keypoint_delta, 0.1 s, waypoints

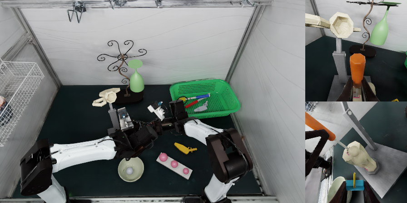R -32 723 451, -93 36 4, 27 61 75, 27. L -122 658 451, -30 25 92, 94 -7 32, 16. Camera 878, 0 76 65, 100 0 0

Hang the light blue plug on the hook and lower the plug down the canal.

R500499499507517522492483482 L503495502491504494520503505
